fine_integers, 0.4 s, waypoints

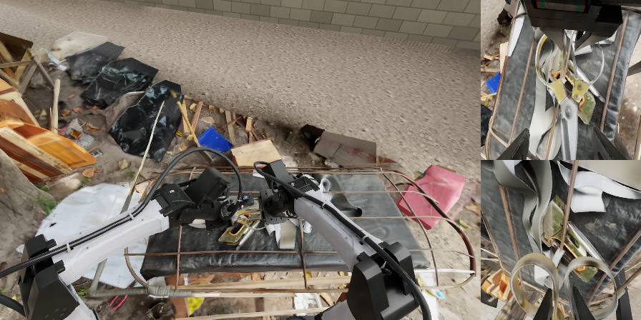R 324 -153 139, 30 25 -92, -93 -14 -34, 16. L 296 -42 191, 38 -44 -82, -93 -20 -32, 58. Camera -70 -59 830, 67 -3 -74, -2 -100 2
32378,-15270,13914,-21118,17527,-1002,1615,29583,-4208,19079,21900,-19258,9215,5821

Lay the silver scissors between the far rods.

32350,-15301,13862,-21127,17543,-901,0,29651,-4477,15150,21987,-19073,8661,5164
